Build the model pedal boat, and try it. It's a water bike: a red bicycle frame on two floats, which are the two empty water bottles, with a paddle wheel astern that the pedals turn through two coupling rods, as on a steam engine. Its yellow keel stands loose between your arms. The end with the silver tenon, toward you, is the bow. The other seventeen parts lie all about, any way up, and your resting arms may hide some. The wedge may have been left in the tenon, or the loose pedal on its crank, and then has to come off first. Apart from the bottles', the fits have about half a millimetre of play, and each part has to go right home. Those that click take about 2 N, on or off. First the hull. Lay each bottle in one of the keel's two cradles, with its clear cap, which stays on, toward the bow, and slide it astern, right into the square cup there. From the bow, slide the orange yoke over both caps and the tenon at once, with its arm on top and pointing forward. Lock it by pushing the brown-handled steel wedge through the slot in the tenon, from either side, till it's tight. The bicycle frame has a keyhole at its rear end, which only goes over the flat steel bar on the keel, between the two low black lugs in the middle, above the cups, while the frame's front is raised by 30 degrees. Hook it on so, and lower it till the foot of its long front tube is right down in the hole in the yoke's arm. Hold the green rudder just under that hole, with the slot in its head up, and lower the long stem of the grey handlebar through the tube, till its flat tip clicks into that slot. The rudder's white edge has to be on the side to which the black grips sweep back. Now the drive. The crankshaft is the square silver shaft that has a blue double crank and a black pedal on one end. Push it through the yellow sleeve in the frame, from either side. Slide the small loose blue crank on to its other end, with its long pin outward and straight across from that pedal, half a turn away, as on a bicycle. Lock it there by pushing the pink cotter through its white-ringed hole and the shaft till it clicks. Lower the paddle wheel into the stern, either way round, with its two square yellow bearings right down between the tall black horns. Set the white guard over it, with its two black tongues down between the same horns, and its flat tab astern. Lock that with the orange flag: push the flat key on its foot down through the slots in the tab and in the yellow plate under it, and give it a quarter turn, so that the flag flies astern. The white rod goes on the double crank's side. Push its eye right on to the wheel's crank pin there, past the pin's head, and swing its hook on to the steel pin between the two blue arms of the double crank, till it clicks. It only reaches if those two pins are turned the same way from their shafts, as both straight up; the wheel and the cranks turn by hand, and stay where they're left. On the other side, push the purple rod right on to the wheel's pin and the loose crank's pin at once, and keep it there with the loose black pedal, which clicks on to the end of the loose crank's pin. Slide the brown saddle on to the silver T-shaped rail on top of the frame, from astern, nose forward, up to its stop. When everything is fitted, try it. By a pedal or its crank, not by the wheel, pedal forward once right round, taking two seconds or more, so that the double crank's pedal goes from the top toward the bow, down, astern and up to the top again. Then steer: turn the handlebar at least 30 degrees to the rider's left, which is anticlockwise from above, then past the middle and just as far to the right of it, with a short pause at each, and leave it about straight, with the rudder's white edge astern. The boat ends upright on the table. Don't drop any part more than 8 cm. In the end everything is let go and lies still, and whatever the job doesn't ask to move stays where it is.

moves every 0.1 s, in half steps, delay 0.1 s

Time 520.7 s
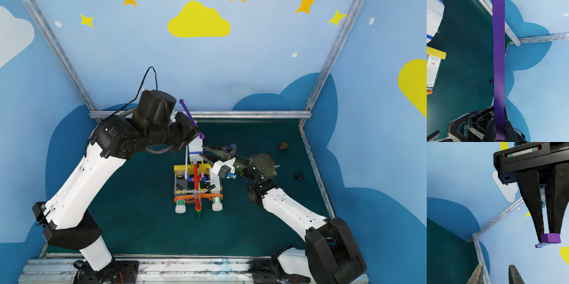C552 R492631346407476528535421551024 L490616351561556556552418525008

R527486466542506501500 L521452428497508457493
R517488475536508501500 L518492427492510463493
R503484484526506502500 L516500440495508466493
R496486493516506503500 L514498464499506471493
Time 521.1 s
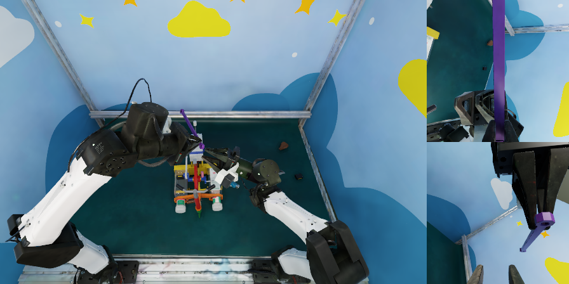C552 R494630343407472525536414536024 L490617340567553552544415529008

R497492499509504503500 L517496475501506477493
R501494502505504503500 L517494480501506479493
R504496505503506503500 L514496479500506481493
R502498506 L510490480503506482493
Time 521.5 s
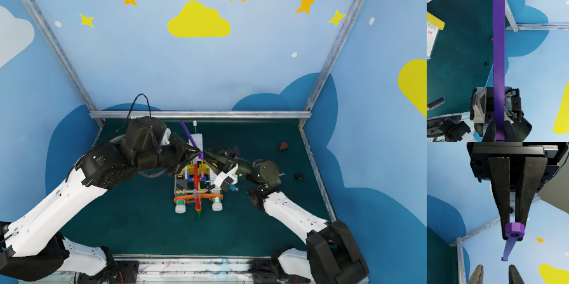C552 R493629341407470523536412532024 L490623337569553550542415532008

R502500506 L511484482503506482493
R502500506498504501500 L511484484503506484493
R502502506 L511484484503506484493
R502502506 L511486484501506485493
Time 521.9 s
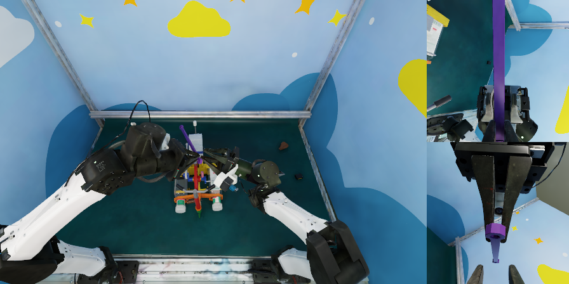C552 R493628341408470523536412531024 L489626335569553549541415533008

R502502506 L511486484501506485493
R501502504 L512484486503506484493
R501504502 L512480486503506484493
L513474489503506484493
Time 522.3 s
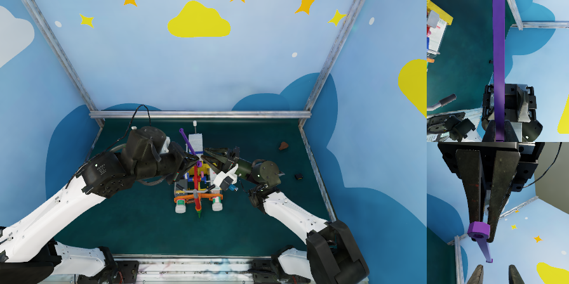C552 R493628342408469525537412531024 L489629334569554548542416534008

L514470491503506484493
L514470491503506484493
L514470491506506485493
L512474492505506488493
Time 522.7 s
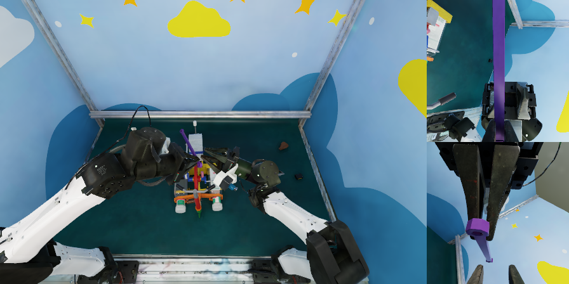C552 R493629342408470525537413531024 L489628333570552548540415534008

L509482495503504491493
L506492498
hold
hold
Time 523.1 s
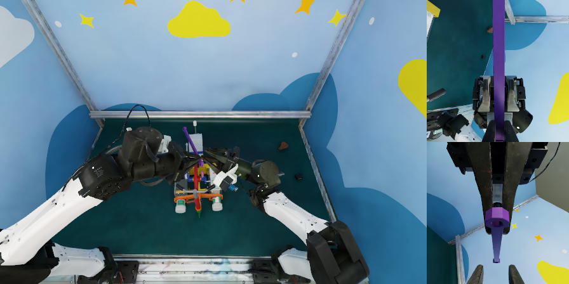C552 R493629342408470525537413531024 L491625333574548547536412532008

hold
hold
R489496504
R480494509499498503500
R471492514498498501500
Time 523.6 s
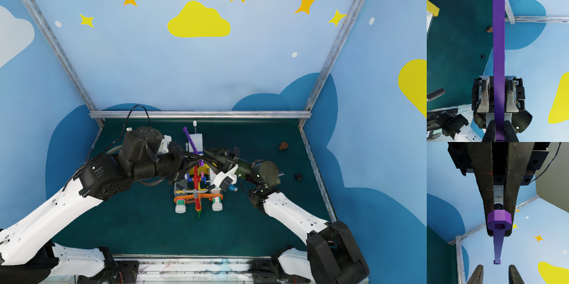C552 R493629341408470524537413532024 L491625333574548547536412532008

R471492522
R480486521500502500500
R483482518
R482482516
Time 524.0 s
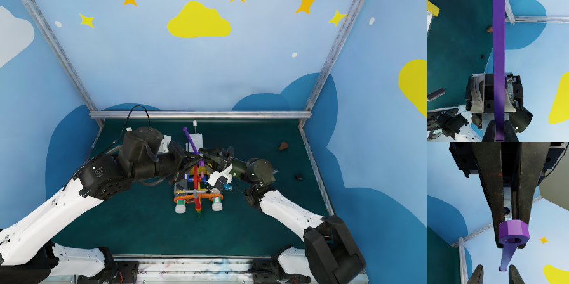C552 R489630342407471523536413534024 L491625333574548547536412532008

R482482514
R482480514503502503500
R481478513
R482478510 L501504497
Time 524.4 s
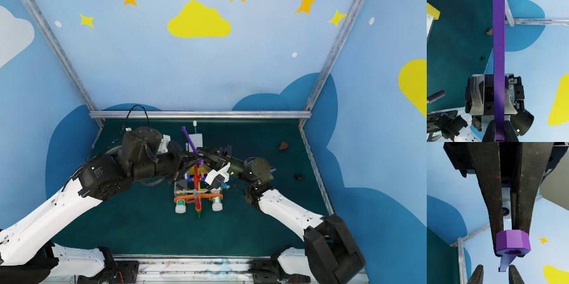C552 R487629343408471524536413533024 L490625333573547549536412531008

R486480509 L504504494
R489482506 L506506494
R492486509 L504506499
R495488510 L501504504
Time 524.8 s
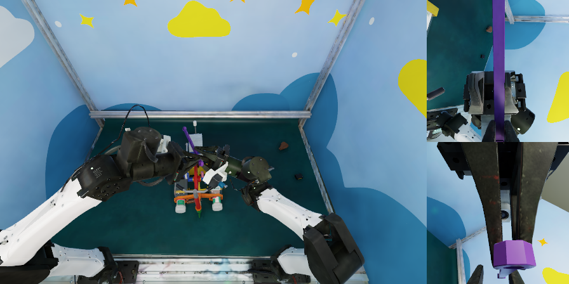C552 R486627342408470524537413533024 L491624332575547547536412531008

R495488510 L499506504
R497490509 L499504504
R497494505 L499502504
R499496503 L497502503
